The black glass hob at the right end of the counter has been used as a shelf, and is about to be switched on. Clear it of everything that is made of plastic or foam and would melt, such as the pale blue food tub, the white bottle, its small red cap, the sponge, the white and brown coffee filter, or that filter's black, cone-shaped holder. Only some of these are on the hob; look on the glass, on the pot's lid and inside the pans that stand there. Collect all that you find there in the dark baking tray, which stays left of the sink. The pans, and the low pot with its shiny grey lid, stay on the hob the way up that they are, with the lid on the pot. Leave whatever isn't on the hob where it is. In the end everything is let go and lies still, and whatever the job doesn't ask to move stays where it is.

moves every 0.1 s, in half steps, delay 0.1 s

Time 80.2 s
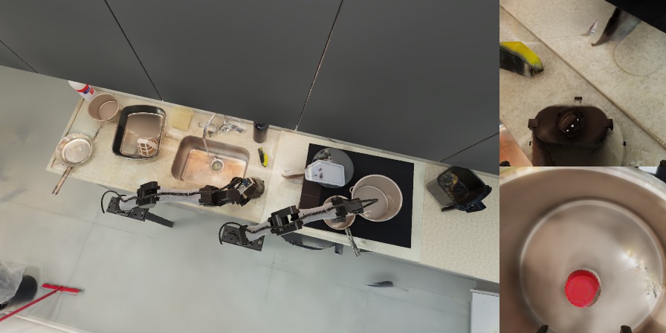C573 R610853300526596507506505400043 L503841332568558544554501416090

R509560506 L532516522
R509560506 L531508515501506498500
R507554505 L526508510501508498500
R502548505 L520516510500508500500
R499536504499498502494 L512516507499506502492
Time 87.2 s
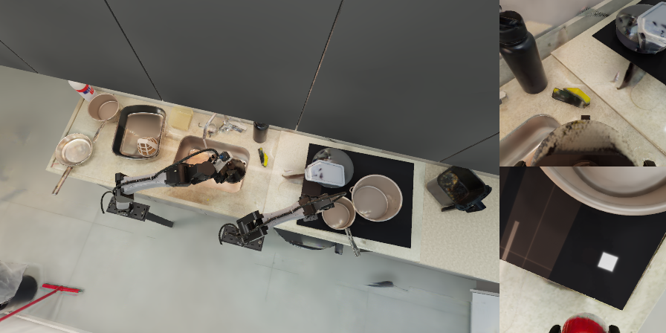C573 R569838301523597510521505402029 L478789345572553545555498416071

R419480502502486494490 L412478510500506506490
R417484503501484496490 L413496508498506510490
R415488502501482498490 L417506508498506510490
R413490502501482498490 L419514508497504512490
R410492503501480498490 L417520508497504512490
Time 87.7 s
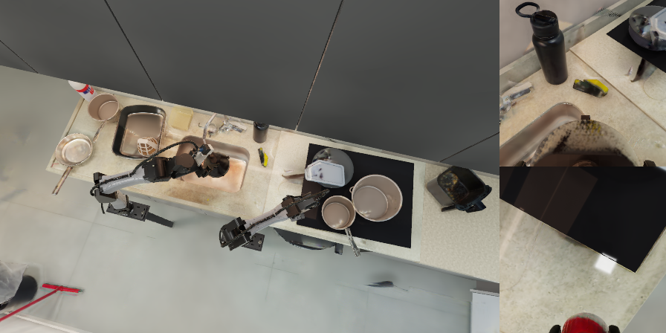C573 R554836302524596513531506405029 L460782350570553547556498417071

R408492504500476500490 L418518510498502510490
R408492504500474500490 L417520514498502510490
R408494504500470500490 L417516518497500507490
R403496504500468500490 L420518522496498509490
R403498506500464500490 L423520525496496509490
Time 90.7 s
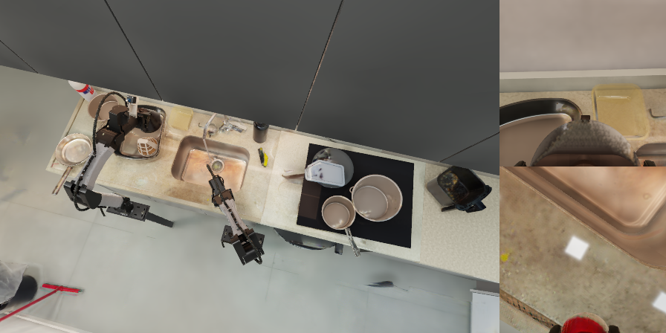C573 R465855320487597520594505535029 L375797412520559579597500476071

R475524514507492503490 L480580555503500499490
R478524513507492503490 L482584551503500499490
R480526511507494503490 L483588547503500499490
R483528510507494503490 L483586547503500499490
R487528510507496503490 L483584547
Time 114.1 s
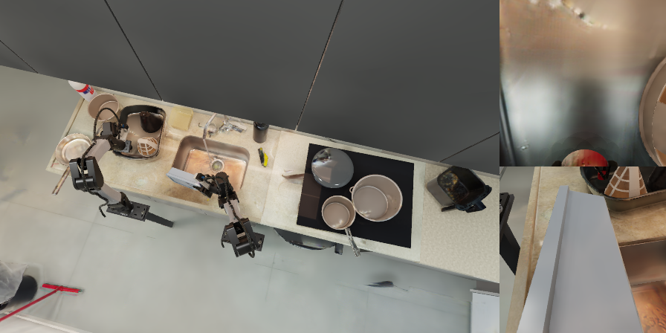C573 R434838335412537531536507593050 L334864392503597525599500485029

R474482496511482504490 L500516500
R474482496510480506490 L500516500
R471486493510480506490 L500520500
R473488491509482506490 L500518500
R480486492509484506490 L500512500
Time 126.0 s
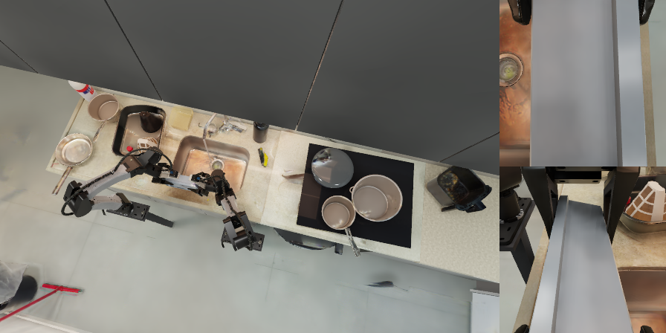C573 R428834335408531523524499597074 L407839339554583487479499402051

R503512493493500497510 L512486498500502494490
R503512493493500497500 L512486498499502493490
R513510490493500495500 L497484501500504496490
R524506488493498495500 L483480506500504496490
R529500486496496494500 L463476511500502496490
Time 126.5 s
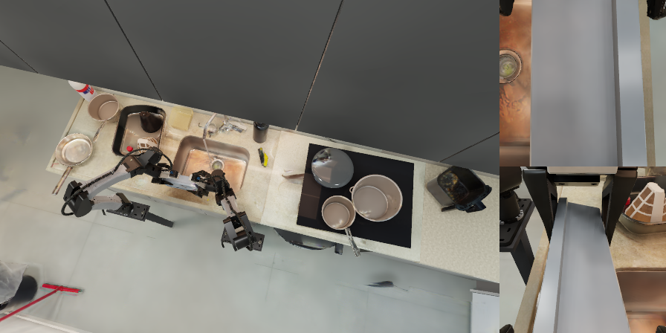C573 R429834335408532523524501597084 L406839339554583487479497402051

R534498486498496495500 L452470513500500494490
R529496481497494497500 L445460514501494492490
R529496481499492497500 L443456514501488492490
R529494481499492497500 L441454517499478493490
R529494481498492499500 L444452521496468494490
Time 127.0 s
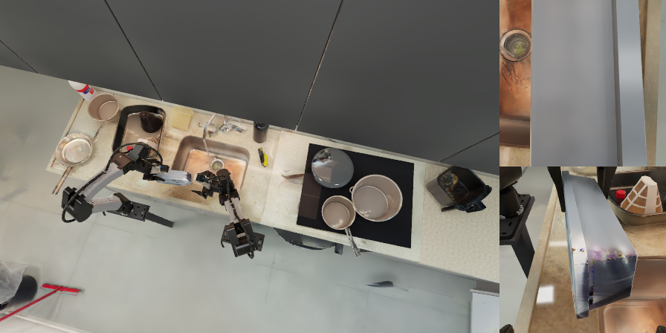C573 R436833334409534523525501597084 L394835345555583493491497400051

R528492479498492499505 L445450523494462493490
R529492477498492499505 L449450525494458493490
R528492479499492502500 L448452527491454494490
R528492479499494502500 L448454527491452494490
R526494478499494504500 L448456529491452494490
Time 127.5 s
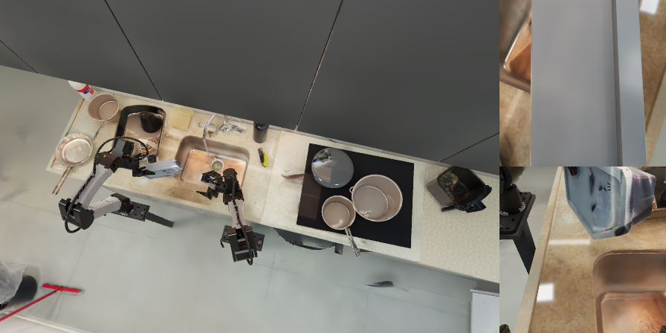C573 R442831333409534524526501597088 L382828352556582508521495402051

R526492478499494504500 L448458529491450494490
R516494481499494504500 L446460532494450493490
R507498481499492502500 L445462534494450493490
R498498484499492502500 L443464540496450494490
R498498488499494502500 L442466542496450494490
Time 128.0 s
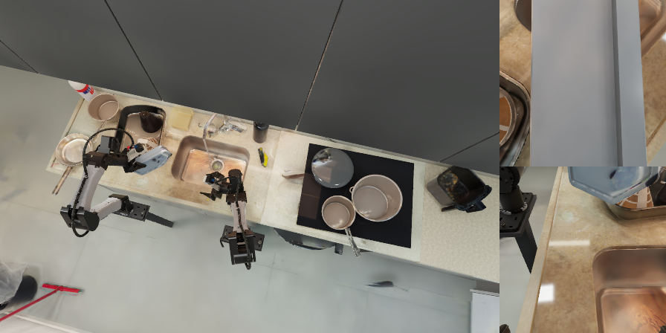C573 R445830331409533524526502597088 L371823359553582523553489416051

R497496490499494502500 L440470547496450494490
R499496491499494502500 L437476550496448494490
R499496493 L435482556496450494490
R500498496 L432486561496450494490
L429486569500452496490
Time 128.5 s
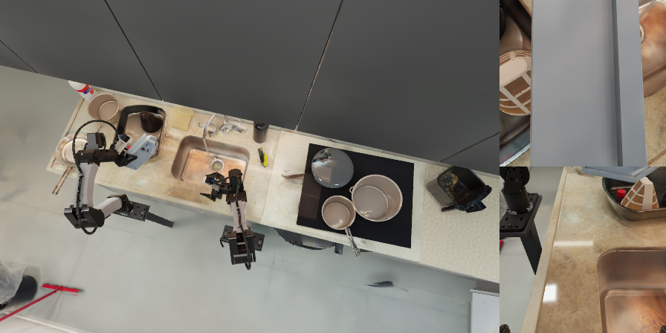C573 R445829330408532521523502597088 L358820368546581535577482439051

L429486575501452496490
L428488577503454497490
L427488579505456498490
L429492581506460496490
L430496584508462497490
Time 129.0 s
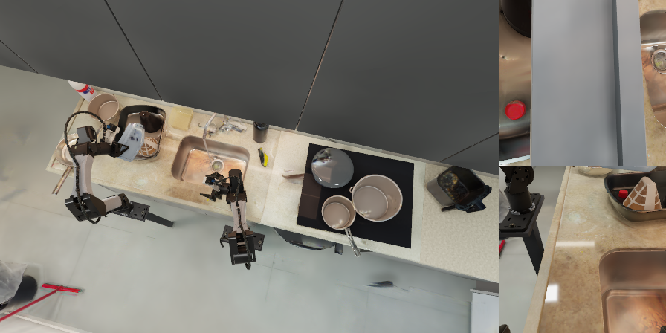C573 R445829330408532521523502597088 L345822380538582543591476465051

L435502586508466497490
L438506589509470499490
L444510592509474499490
L445514594511476500490
L451518595511478500490
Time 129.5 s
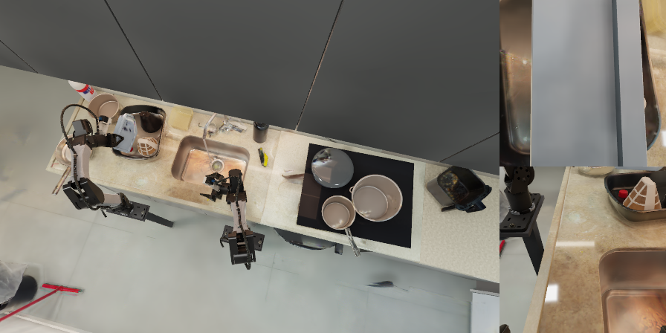C573 R445829330408532521523502597088 L336828393534581547594471483051

L454522594511480500490
L460526589513484501490
L461528586512486503490
L468524569514488503490
L472518558513490505490
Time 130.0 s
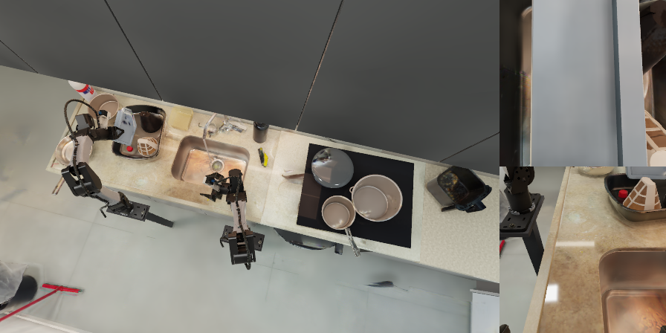C573 R445829330408532521523502597088 L331838405532581549594467492051

L477512547515494506490
L481518537511494504490
L486528529509496506490
L489534522507496505490
L491538516505498504490
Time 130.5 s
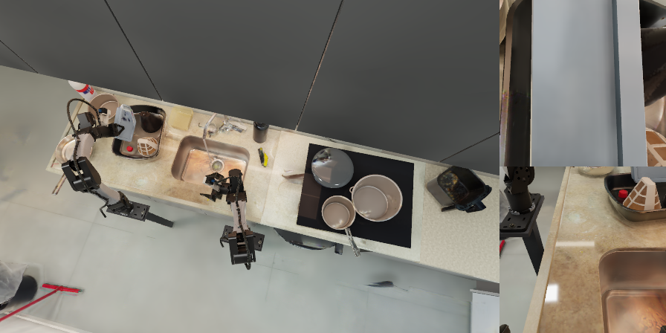C573 R445829330408532521523502597088 L329842410530579553594468494051

L491538516505498504490
L491526516505498504490
L494524515505500504490
L494520515506500507490
L495524513506500507490
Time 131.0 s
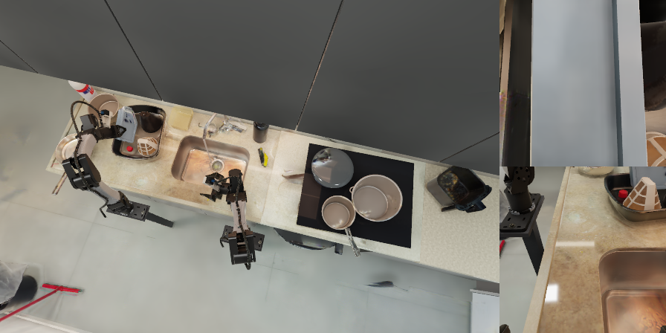C573 R445829330408532521523502597088 L329847411530579553594468494051

L494522509504500506490
L494520509505500504490
L496520511505500504490
L496522511
L496520509
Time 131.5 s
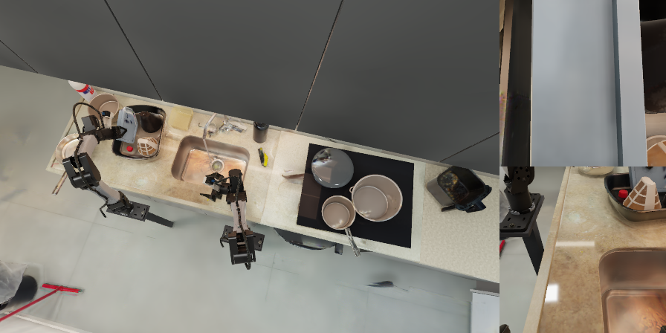C573 R445829330408532521523502597088 L329850412530579554595468494051

L496514509
L496508509
L497508507
L497508507
L498508506
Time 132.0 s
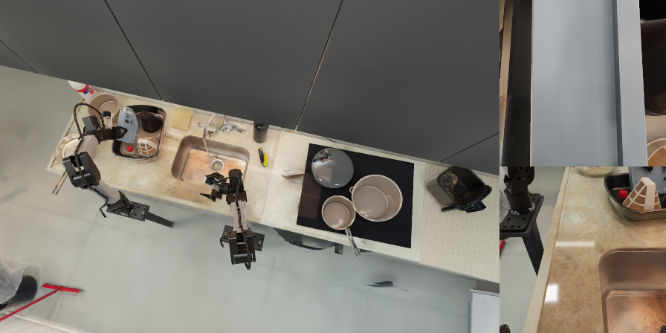C573 R445829330408532521523502597088 L328851412530578554595468494051

L498508506
L499506502
L498506499
L499506497
L500506496
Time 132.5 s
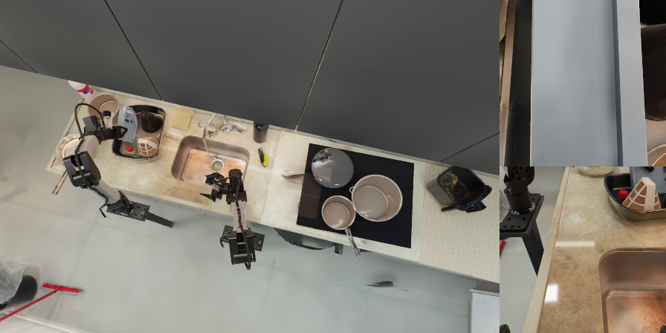C573 R445829330408532521523502597088 L328851413529578556595470493051

L500506496
L500504496
L500504496
L500504496
L500504496
L500504496
L500504496496498500514
L500504496496498500514
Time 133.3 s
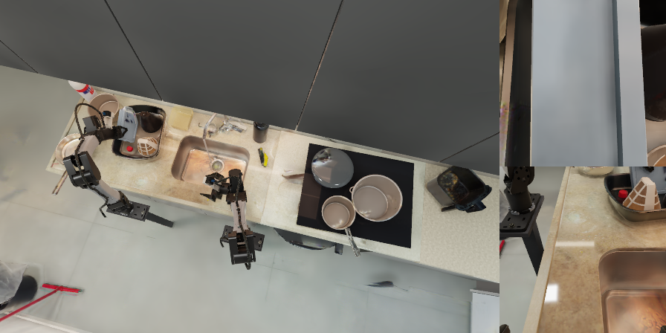C573 R445829330408532521523502597088 L328851413529578556595470493051

L500504496497498501527
L501500498500500500515
L502496501501500498508
L503496503
L498484495
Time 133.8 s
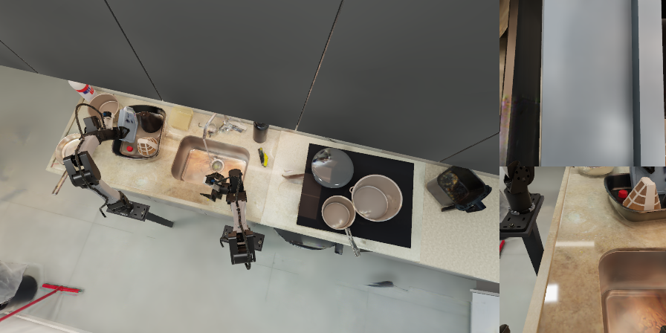C573 R445829330408532521523502597088 L328853412528579555595470495077

L494472487
L487452473
L482432465
L477412461508504501507
L480408458508504501507
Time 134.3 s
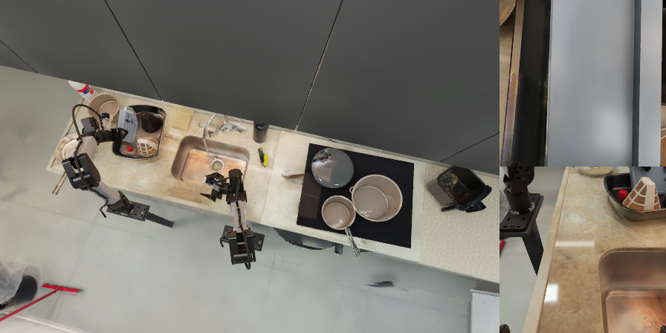C573 R445829330408532521523502597088 L325848407527581553595470497080

L488406454509506499507
L494402450509506499500
L497408454509506499500
L501416460509506499500
L503438475507506499500
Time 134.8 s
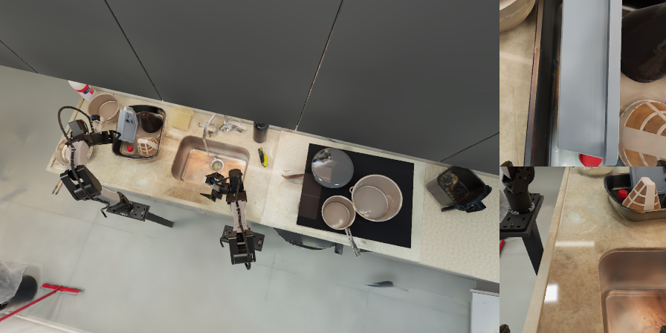C573 R445829330408532521523502597088 L323835398527580554595470497087

L503458486505506498500
L503468497507506499500
L501470503508506501500
L500468506510504502500
L497468507510504502500
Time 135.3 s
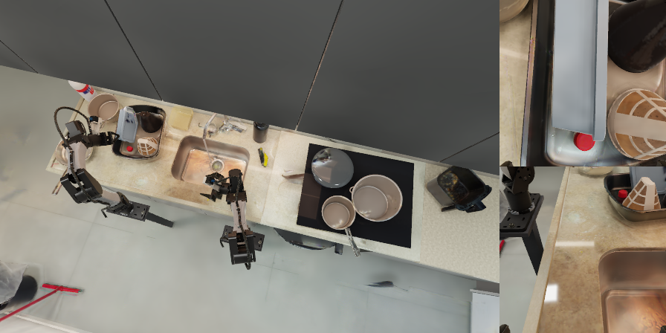C573 R445829330408532521523502597088 L324834395528581552595469496087

L497472507510504502500
L499478504508502501500
L502488501
L502494501
hold
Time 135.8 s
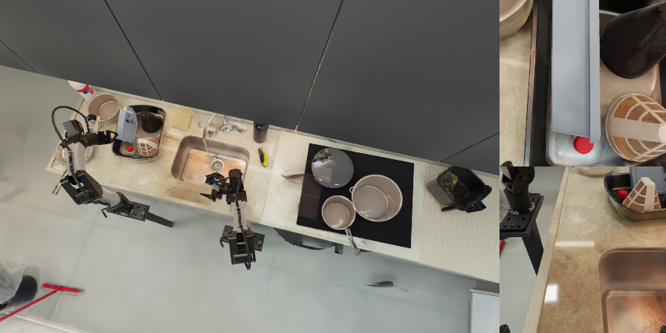C573 R445829330408532521523502597088 L323830396528578555595470494087

hold
hold
hold
hold
hold
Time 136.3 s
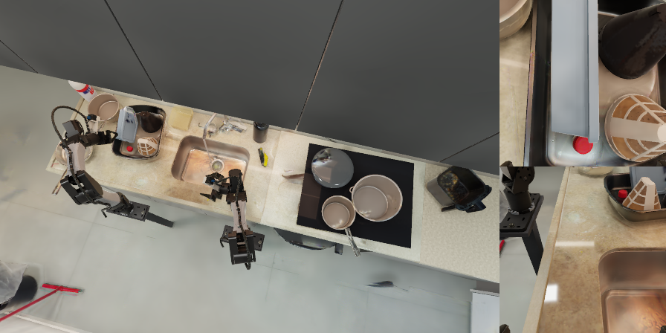C573 R445829330408532521523502597088 L324830396529578555595470494087

hold
hold
hold
hold
hold
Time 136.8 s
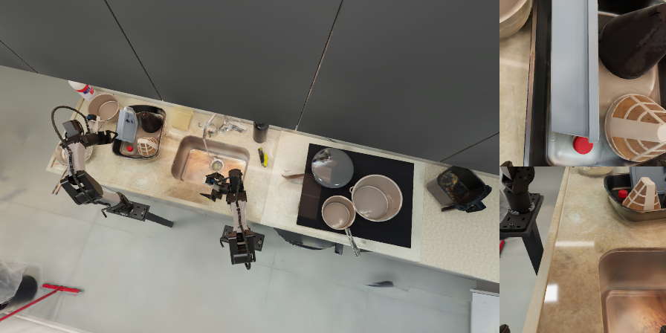C573 R445829330408532521523502597088 L324830396529578555595470494087

hold
hold
hold
hold
hold
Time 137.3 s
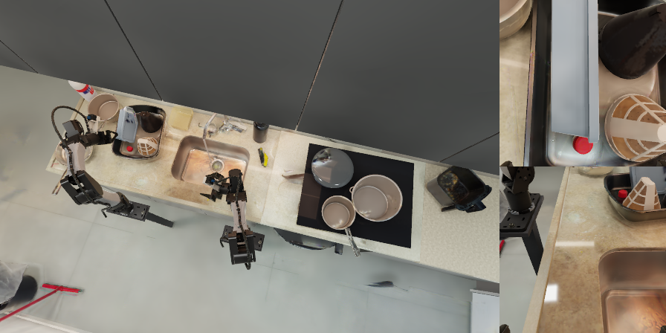C573 R445829330408532521523502597088 L324830396529578555595470494087

done
